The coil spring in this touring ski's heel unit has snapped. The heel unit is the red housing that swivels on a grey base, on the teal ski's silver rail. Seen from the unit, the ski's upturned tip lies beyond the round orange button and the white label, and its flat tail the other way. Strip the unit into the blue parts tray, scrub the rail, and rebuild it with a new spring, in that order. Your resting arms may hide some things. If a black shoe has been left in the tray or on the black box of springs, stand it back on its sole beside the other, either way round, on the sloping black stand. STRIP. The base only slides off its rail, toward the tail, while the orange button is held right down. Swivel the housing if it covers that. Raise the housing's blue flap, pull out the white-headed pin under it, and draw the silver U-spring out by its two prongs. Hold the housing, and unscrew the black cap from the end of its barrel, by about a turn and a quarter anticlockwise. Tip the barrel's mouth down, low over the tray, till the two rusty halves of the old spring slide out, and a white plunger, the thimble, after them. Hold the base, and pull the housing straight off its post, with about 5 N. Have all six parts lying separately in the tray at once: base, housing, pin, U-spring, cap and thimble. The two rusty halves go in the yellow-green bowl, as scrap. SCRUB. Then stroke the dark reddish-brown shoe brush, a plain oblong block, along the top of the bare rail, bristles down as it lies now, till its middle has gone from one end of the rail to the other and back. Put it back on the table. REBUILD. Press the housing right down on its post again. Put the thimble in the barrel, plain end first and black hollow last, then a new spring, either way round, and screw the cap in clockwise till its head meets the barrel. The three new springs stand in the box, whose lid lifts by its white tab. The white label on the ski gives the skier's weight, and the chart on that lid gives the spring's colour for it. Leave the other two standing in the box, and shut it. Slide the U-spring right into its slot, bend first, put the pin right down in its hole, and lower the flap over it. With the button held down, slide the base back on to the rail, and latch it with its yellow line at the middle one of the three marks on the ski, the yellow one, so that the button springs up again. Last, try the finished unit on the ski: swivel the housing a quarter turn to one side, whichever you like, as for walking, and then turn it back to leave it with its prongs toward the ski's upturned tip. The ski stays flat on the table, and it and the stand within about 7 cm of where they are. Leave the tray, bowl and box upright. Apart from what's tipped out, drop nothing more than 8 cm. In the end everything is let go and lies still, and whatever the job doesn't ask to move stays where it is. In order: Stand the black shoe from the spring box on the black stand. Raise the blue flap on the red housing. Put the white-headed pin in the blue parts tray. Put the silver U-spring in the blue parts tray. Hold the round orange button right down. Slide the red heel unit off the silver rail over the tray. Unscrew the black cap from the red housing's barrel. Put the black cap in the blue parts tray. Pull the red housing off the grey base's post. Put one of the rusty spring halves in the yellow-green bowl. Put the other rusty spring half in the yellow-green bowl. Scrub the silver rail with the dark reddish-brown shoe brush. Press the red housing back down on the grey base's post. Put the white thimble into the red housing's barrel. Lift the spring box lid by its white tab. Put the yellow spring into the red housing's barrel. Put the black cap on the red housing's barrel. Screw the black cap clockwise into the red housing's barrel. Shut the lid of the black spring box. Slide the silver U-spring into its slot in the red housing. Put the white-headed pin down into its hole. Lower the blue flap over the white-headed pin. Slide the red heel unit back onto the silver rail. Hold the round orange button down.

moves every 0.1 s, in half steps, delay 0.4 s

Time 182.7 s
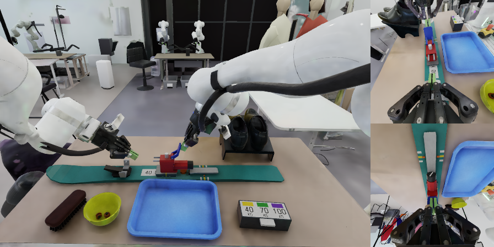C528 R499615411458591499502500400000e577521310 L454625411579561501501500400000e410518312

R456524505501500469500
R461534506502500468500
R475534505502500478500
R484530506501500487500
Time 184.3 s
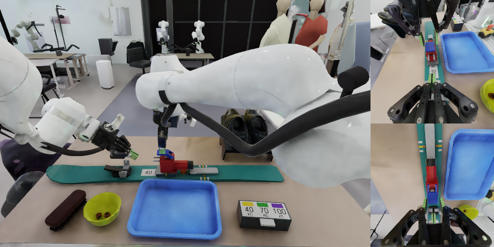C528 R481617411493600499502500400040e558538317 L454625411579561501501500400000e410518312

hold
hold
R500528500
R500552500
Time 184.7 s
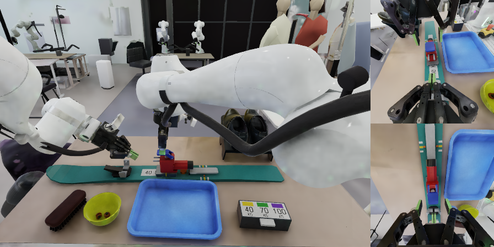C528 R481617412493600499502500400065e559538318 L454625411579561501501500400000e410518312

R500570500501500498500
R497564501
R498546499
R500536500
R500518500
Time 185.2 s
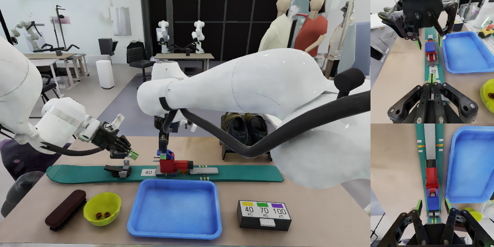C528 R481624412494600499501500400065e558539318 L454625411579561501501500400000e410518312

R498506499
R498498499500500500460
R498500499500500500460
R498500499500500500460
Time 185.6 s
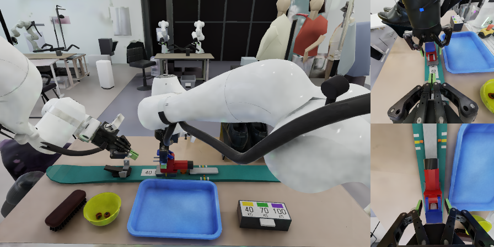C528 R481634412495600500501500400065e556541319 L454625411579561501501500400000e410518312

R498500499500500500460
R500500500500500500460
R500500500500500500460
R500474500500500500460
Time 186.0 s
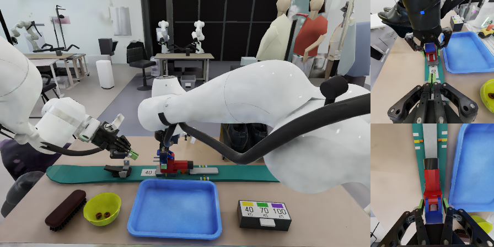C528 R481634412494600500501500400049e556541319 L454625411579561501501500400000e410518312

R503446499
R542430501 L549510501
R581436500 L597520501
R609466501 L627530503
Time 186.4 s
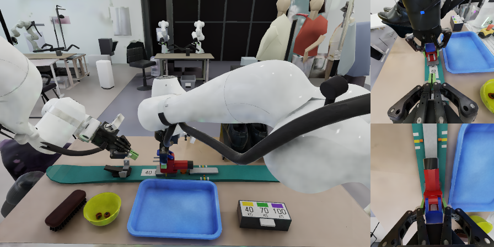C528 R481634412494600500501500400045e557541318 L454625411579561501501500400000e411518312

R604480500 L615528505
R603490499 L604520505
R605492499 L608522505
R607494500 L615526505
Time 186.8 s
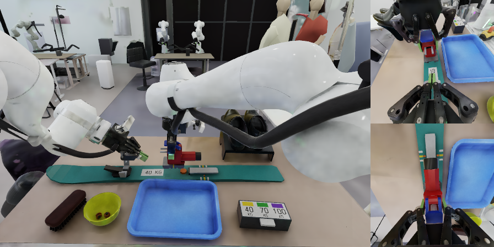C528 R492622412495600500501500400045e562533316 L468628411579561500500500400000e414519313

R607498500 L613526506
R604506500501500503490 L563514505
R604510500 L516504505
R600522500 L486494503
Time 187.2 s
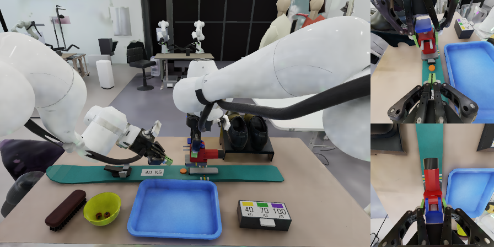C528 R513621412495600500501500400045e573524311 L491633411579561500500500400000e423523316

R593532500 L494494498
R555546500 L500500496
R523550501
R497528501
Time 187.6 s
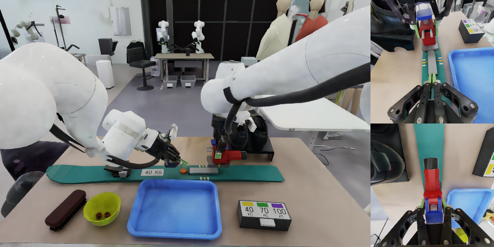C528 R536623412494600499500499400045e581519308 L502636412579561501501500400000e429526318

R498506503
R501488503
R500490500
R500496500
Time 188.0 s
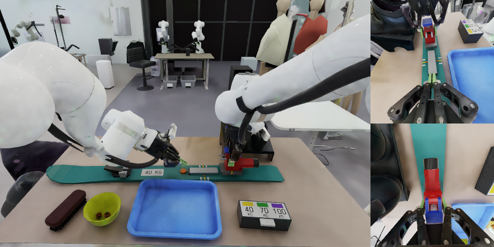C528 R546633412494600499501499400045e584518308 L502635412579561501501500400000e428526318

R499496502
R499496502
hold
hold
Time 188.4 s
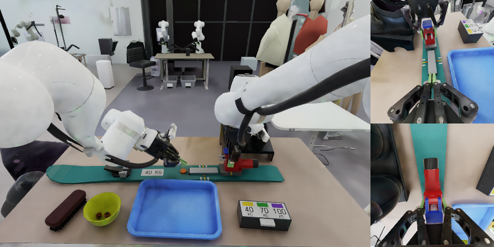C528 R546633412494600500501500400045e584518309 L502635412579561501501500400000e428526318

hold
R500502500 L500514500
R497504501 L499528502501500503500
R497506501 L501530503
R496508502 L504518505
R496508502 L502508504
R493508503501502498490 L501510503
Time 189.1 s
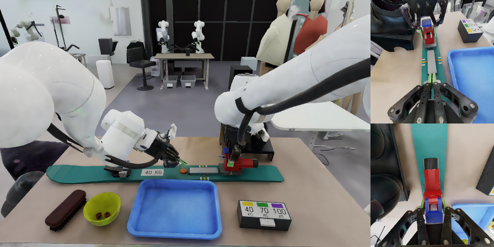C528 R546632412493600500501500400045e584518309 L502637411579562501501500400000e428526318

R492506502 L502512501
R489506502 L503512502
R483504504 L501512503
R479504503 L501506503
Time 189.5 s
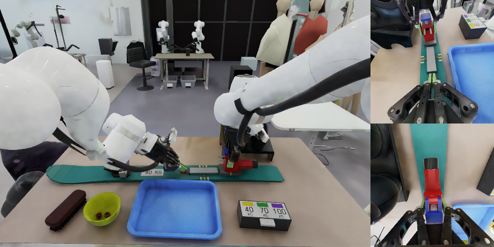C528 R545633412493600500501500400045e583519309 L502641411578562501501500400000e429528319

R476502501 L501504503
R478502500 L502504501
R487502501 L502504501
R494502501 L502504501
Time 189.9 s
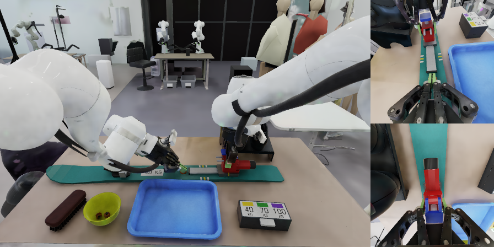C528 R543634412494600500500500400045e582519309 L502642411578562501501500400000e430528320

hold
hold
hold
hold
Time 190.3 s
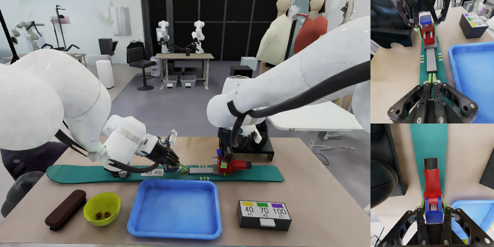C528 R539634412494600500500500400045e581520310 L502642412578562501501500400000e430529320

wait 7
L500504500
L500506500
L500506500
L498506499
L498506499
L498506499
L498506499
L498506499
L498506499
L498506499
L498506499
L498506499
L498506499
L498506499
L498506499
R494502501 L498506499
R488502500 L498506499
R484502499 L498506499
R479502499 L498506499
R478502498 L498506499
R478502498 L498506499
R473502497 L498506499
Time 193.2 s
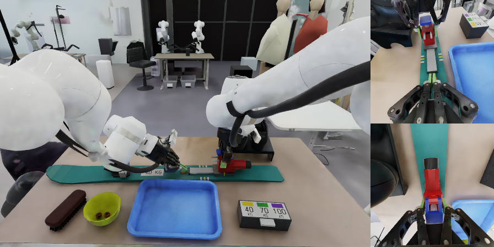C528 R539634413494600500500500400045e580520310 L502642412579562501501500400000e430529320

R469502497 L498506499
R463502498 L498506499
R462502497 L498506499
R462500497 L498506499
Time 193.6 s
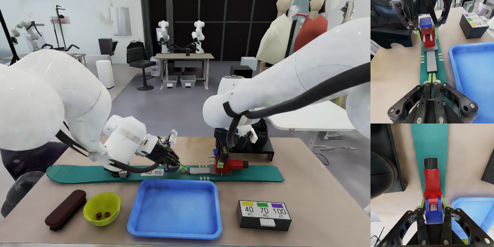C528 R536634413494600500500500400045e579521311 L502642412579562501501500400000e430529320

R462500497 L498506499
R463500498 L498506499
R463500498 L498506499
R466500497 L498506499
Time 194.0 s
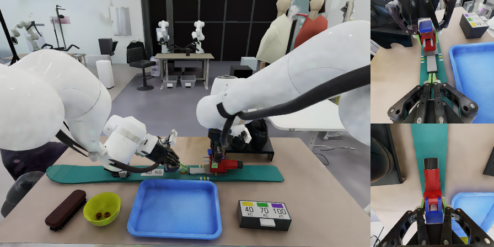C528 R530634413495600500500500400045e577522311 L502642412579562501501500400000e430529320

R466500497 L498506499
R481500497 L498496499
R489500498 L498488499
R497500498 L491470499500498500540
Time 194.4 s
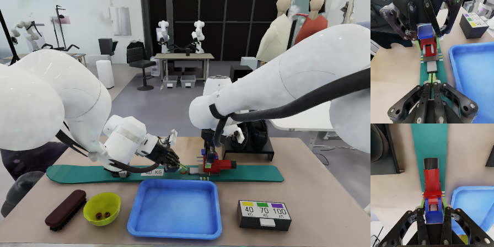C528 R523634412495600500500500400045e575524312 L502642412579562501501500400000e430529320

R497500498 L487458499500498500540
R492500497 L481448497500500500540
R489500498 L479450496499500502531
R487500499 L486468496498500499523
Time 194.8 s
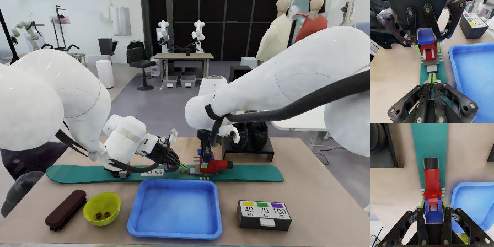C528 R521634412495600500500500400045e573524313 L502641412579562501501500400001e429528320

R485500497 L493486496498500499515
R488500497 L499498497498500499506
R492500497 L502494501
R494500498 L502492501
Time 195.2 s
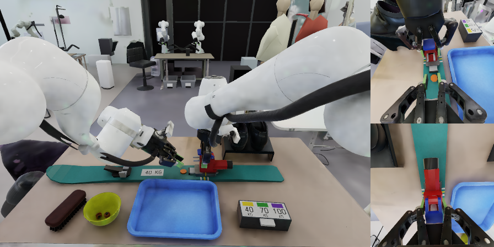C528 R520634412495600500500500400045e573524313 L499632412578562502502501400031e426524316

R494500498 L500494500
R495500497 L501494498
R495500497 L500496500
R495500497
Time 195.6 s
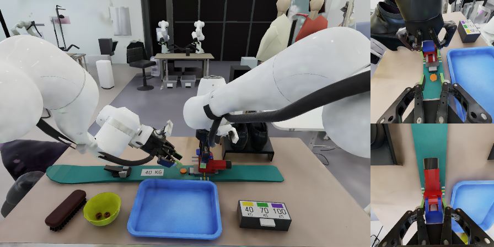C528 R519634412495600500500500400045e573525313 L498632412578562502502500400042e426524316

R495500497
R495500497
R495500497
R495500497
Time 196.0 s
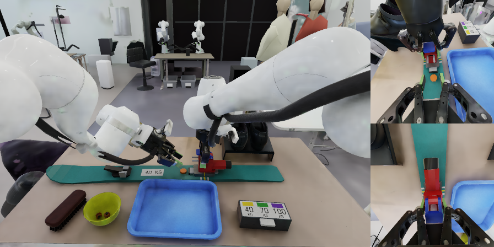C528 R519634412495600500500500400045e573525313 L498631412579562502502500400042e425523315

R495500497
R495500497
R496500495500466500490 L464480489501502510500
R499500494500434500490 L430462479501502517500
R502500494497424501490 L407446471499500521500
R503500492497424501490 L413452468499500521500
R502500494498424499490 L419462471499500523500
R503500492500422500490 L419456474500500522500
R504500493500422500490 L413454473499502521500
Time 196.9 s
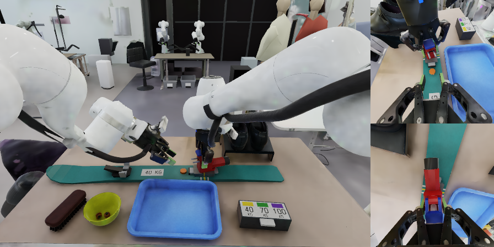C528 R519634412495600499531500405045e573525313 L489626410574567501501500400042e421519311

R504500493498424499490 L413456473499502521500
R506500494498426499490 L451474483500500512500
R505500496498428499490 L487494494
R505500496499442502490 L507510500
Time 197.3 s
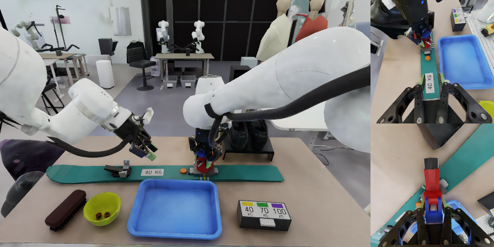C528 R520634411497600496579500438045e575525315 L472617404563578501501500400042e410513300

R505500496500452500490 L504504505
R502500497500474500490 L501496503
hold
hold
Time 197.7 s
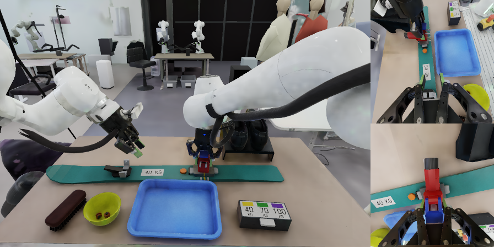C528 R521634410500600495599500487045e576526316 L463612401558582500501500400042e404510294

hold
hold
hold
hold
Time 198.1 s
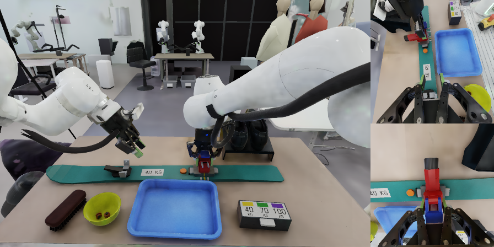C528 R521634410500600495600500503045e577525317 L463612402558582501501500400042e404511294

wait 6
R499500497498534499490
R497500498498568499490
R496500500500576500490
R494500501500576500490
R494500501500576500490
R494500501500576500490
R496500502500576500490
R495500504500576500490
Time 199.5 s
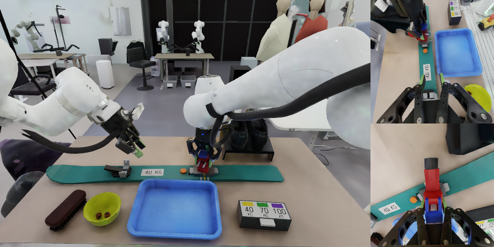C528 R520634410498600495591500458045e576525316 L463612402558582501501500400042e404511294

R498500503500574500490
R498500503500572500490
R498500503500560500490
R501500503501548498490
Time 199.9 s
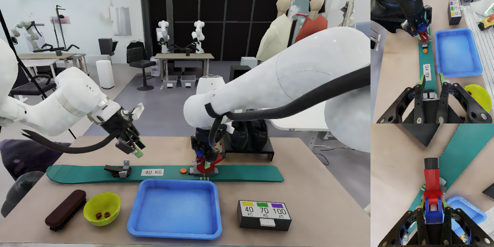C528 R519634411495600497552500415045e575525315 L463612402558582501501500400042e404511294

R499500502501526498490
hold
hold
hold
